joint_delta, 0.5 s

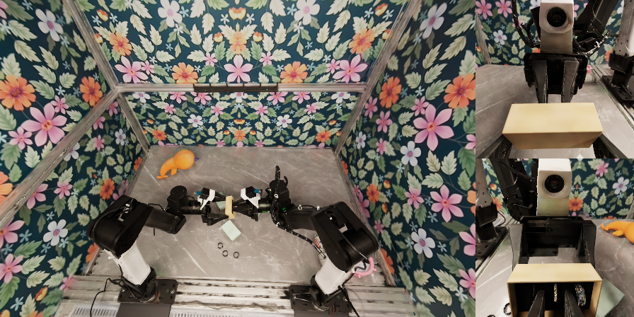R joints 27 98 37 43 -62 -15, 265 -2 160, -1 99 -13, 100 1 0, 17. L joints -22 101 29 66 66 4, 263 34 154, 4 -100 -5, -100 -4 2, 76. Camera -103 -46 853, 67 5 -74, 4 -100 -3

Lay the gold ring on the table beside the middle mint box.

R500506500502500502494 L500500500500500500498
